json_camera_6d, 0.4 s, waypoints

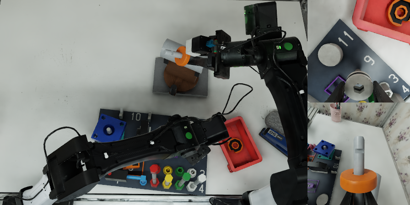R 89 -108 777, -83 -1 55, 6 -100 8, 14. L 113 125 941, 20 18 96, 62 74 -27, 41. Camera 990, 1 -34 -94
{"right": {"position": [0.089, -0.108, 0.777], "rotation": [-0.549, -0.098, -0.830, 0.058, -0.995, 0.079], "gripper": 0.014}, "left": {"position": [0.113, 0.125, 0.941], "rotation": [0.758, -0.652, -0.040, 0.620, 0.737, -0.269], "gripper": 0.041}}

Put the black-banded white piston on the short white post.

{"right": {"position": [0.088, -0.107, 0.777], "rotation": [-0.551, -0.097, -0.829, 0.056, -0.995, 0.079], "gripper": 0.000}, "left": {"position": [0.110, 0.131, 0.953], "rotation": [0.758, -0.651, -0.030, 0.622, 0.737, -0.266], "gripper": 0.000}}
